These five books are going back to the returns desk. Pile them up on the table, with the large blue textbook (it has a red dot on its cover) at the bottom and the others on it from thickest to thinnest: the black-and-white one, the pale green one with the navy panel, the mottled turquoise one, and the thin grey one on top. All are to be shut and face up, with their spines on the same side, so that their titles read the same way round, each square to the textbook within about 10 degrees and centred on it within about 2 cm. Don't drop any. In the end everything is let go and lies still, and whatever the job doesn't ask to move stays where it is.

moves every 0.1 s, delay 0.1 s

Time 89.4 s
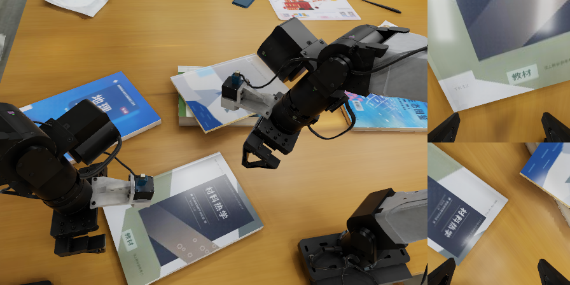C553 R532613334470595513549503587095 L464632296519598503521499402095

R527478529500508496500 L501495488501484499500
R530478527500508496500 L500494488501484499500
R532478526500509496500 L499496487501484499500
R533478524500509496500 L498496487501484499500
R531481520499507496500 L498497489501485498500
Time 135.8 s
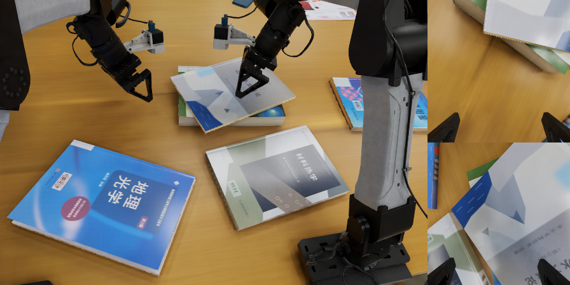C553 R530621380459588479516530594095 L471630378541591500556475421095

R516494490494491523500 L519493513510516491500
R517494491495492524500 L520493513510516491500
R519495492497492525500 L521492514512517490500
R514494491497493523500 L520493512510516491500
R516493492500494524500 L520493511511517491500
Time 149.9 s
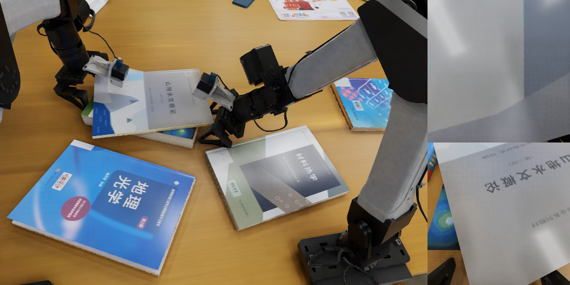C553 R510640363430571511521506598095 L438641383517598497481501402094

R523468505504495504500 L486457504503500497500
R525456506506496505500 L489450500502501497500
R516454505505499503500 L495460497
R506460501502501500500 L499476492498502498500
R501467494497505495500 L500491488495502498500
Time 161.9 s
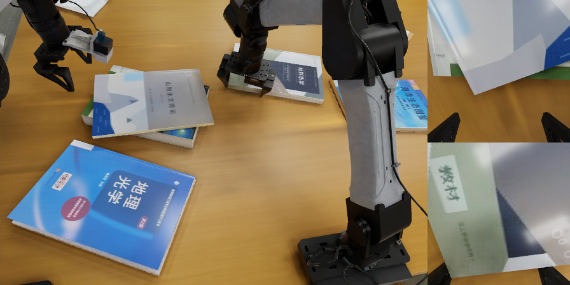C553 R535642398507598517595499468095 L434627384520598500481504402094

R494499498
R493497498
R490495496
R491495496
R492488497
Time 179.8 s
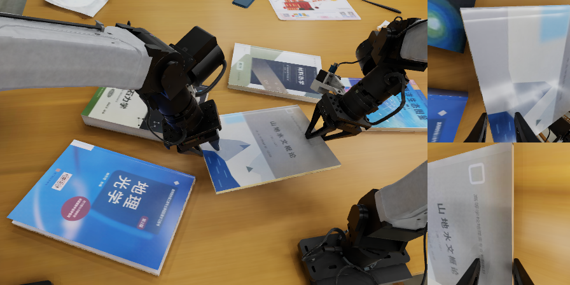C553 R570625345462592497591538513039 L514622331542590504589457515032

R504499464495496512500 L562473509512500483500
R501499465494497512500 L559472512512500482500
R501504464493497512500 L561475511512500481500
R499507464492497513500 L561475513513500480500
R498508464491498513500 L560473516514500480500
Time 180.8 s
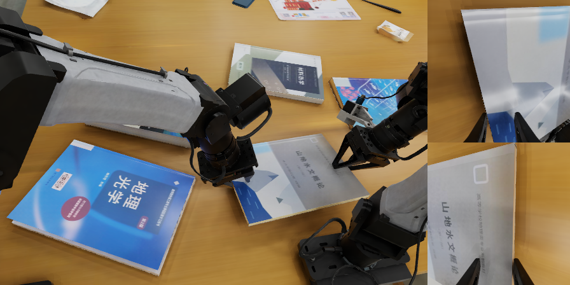C553 R584636334461592495591540513039 L528634322540592502590460516032

R478499479493499513500 L541469524513501480500
R477498479492500513500 L540470523513501480500
R477498478492500513500 L539472522513501480500
R476496478492501513500 L538472521512501481500
R475496476491501514500 L538474520512502481500
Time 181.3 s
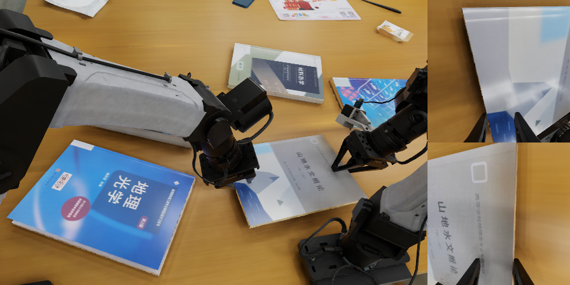C553 R584639335461592496591539515039 L528636323541591503590459516032

R475496476491501514500 L539474520511502481500
R475495476491501514500 L539473520511502481500
R474493476491501514500 L538471520511502481500
R474492476491501514500 L538468520512502480500
R474491476491501514500 L538467520512502480500
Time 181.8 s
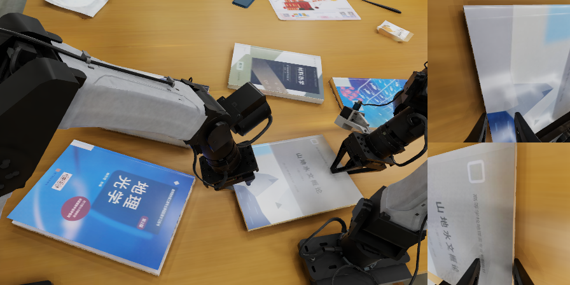C553 R584640335461592496591539516039 L528638323540592503590460516032

R474491475491501514500 L538466519512502480500
R474491475490501514500 L538465519512502481500
R474491475490501514500 L538465520511502481500
R474491475490501514500 L538465520511502481500
R478492478491498512500 L531474518511498485500
R483494480491496510500 L523483516510495489500
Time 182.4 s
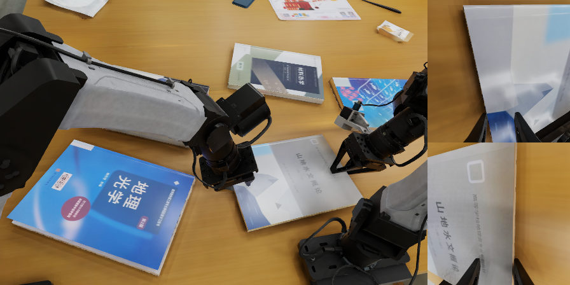C553 R584640335461592496591539516039 L528638323540591504590460517032

R487495482491494508500 L516491514509492493500
R491496485492492506500 L509498512508490497500
R498498489494493503500 L500500508505492499500
R505499494496495500500 L491503505503494502500
R508499496498496500500 L489500503502497501500
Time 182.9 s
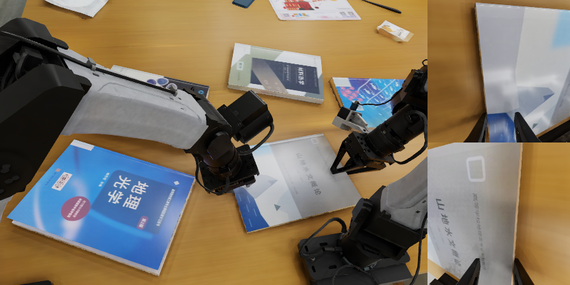C553 R584640335460591491589541519039 L528640323539592508589460522032

R512499497499497499500 L486498502
R512491499 L486489501501498501500
R511482500 L486480500500499501500
R507473498499498499540 L488465500500499501540
R502467494498498500540 L491450502501499500540
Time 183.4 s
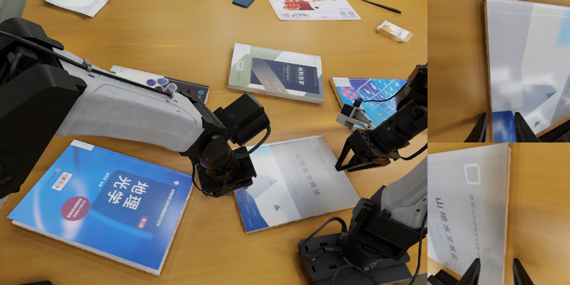C553 R588638337461592491589540522056 L526640321538592507589462523049

R499472499499494501539 L489450512504502500540
R497478507500490502518 L484458520506505500524
R494484519502484502510 L474467530508510502515
R490488526503479502500 L466472536510513503500
R490491518502483503500 L475473529509511501500
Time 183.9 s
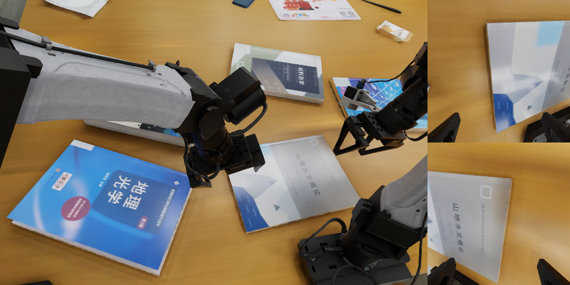C553 R588631346464593491586537535094 L520630327536593507592464516094

R489493519503482503500 L475473528510514500500
R487494522503481504500 L474474529511516500500
R487495518502484503500 L480474525511513499500
R484494521503483504500 L476474529512514499500
R482493522504481504500 L473473530512515500500
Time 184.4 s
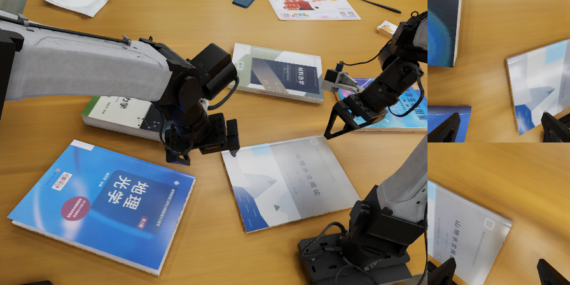C553 R584631356465593489576535555094 L511629335534594507594466501094

R484493519503484504500 L478474525511513500500
R480493520504482504500 L474474527512514500500
R477492519503481505500 L472474526512516500500
R480493516502484505500 L477475522511514499500
R476492517503483505500 L473475524511514500500
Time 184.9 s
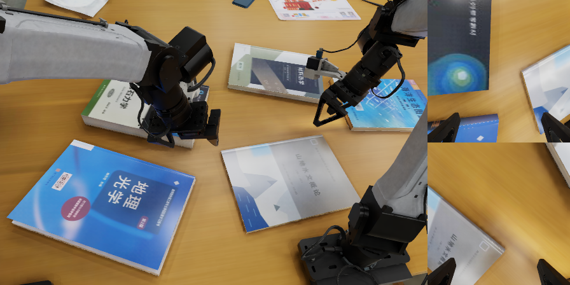C553 R577630369467594489560530574094 L501628343533594508594468484094

R474491515503482505500 L471475525512515500500
R477491512502484505500 L476475521511514499500
R472491514502482505500 L472476523512514499500
R471492513501482505500 L471477522512516500500
R474493510501484504500 L475477519511514499500
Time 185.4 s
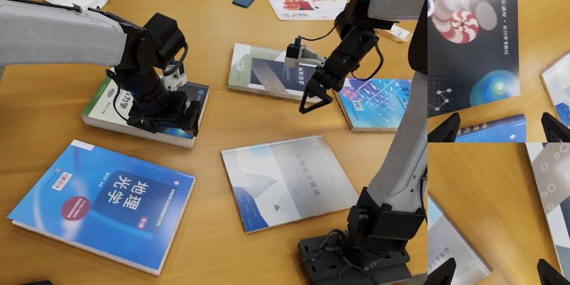C553 R568629379467594489543525587094 L491628349533594509590471469094

R470493508501483505500 L471479519512514500500
R468493507501482505500 L469479519512515500500
R473493507501484505500 L473479517511514500500
R468494506501482505500 L470481516511514500500
R466494504501481505500 L468482514511516501500
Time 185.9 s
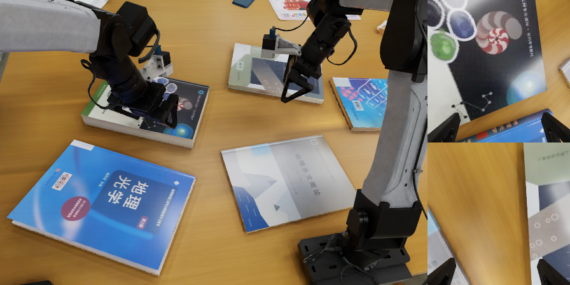C553 R555628386467594488522520595094 L480627355533594510585475454094

R470494503500484504500 L472482513511514500500
R466495502501483505500 L469483512511514501500
R465495500501482505500 L468484511511515501500
R470496499500484504500 L471485508510514501500
R466496498500482504500 L468486507510515501500
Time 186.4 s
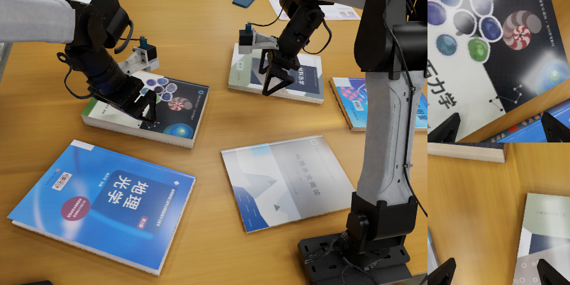C553 R541627391467594488500513599094 L469627359533593513578481440094

R464497496500481504500 L467486505510516501500
R468497495500484504500 L470486504510514501500
R465498492500483505500 L468486504510514501500
R464498490500482505500 L468486503510515501500
R468498492500484505500 L471486504510514501500
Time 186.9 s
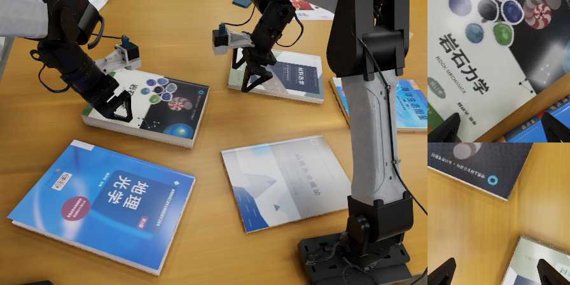C553 R526628393467593486478507597094 L457628362534593514568487428094

R465498489500483504500 L469487502510514502500
R464499486500482504500 L469487500510515502500
R468499487500483504500 L472487500510514501500
R472499486499485504500 L474489500509513501500
R478499486499487503500 L478492499509512501500
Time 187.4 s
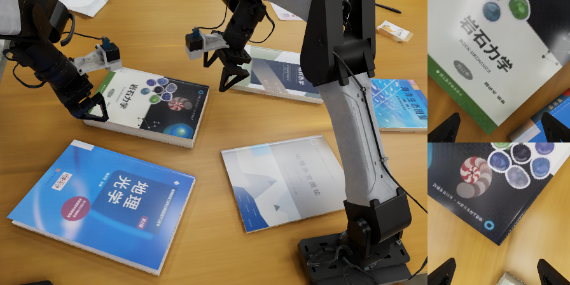C553 R510628392466593484457500590094 L446629363534593516557494418094

R489509489496491506500 L486501499508509500500
R496517491493495507500 L491508499506506500500
R501519493492497507500 L496505502506504499500
R501522493493498506500 L498505505506502499500
R503519495494499506500 L498506506505501499500
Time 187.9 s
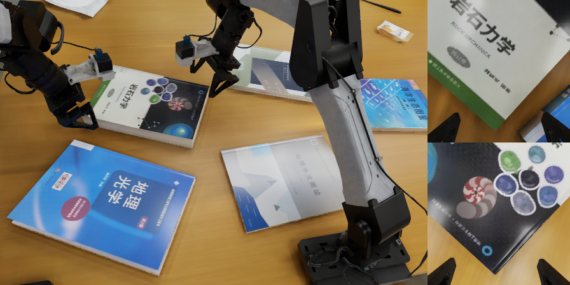C553 R506633389462590479450499587094 L443633362534592517551497414094

R502515496495500506500 L498509504503501499500
R501512497496500506500 L499509504
R501511497495500505500 L499510502
R502511496495500505500 L499509501
R502511496495500504500 L499508501
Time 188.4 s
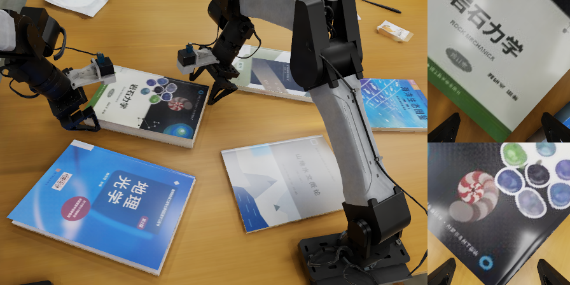C553 R505637389458588477450499587094 L443637363534592519551499414094

R503511495495500504500 L499508501
R503509496495500503500 L498506500
R504507495495500503500 L498504500
R505504495496500502500 L498501500
R505502496496500502500 L498500500
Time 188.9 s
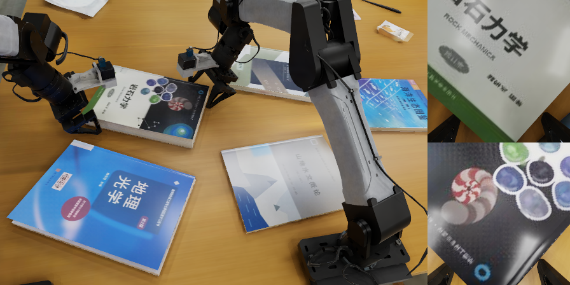C553 R504640389456587476450498586094 L443639363534592519551499414094

R505501495496500501500 L497500499
R505500496496500501500 L497500499
R505501496496500501500
R504501495497500500500
R502501496
